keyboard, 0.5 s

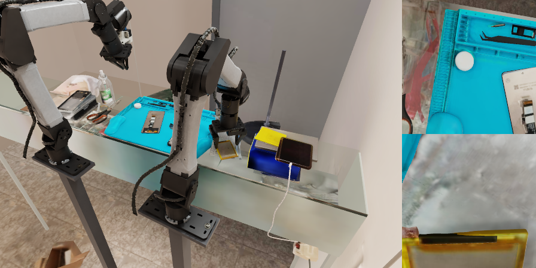R 94 560 687, 0 100 2, 97 0 23, 75. L -291 368 915, 10 90 42, 97 0 -23, 13. Camera 591, 0 60 80, 100 -1 0

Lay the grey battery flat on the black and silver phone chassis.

-
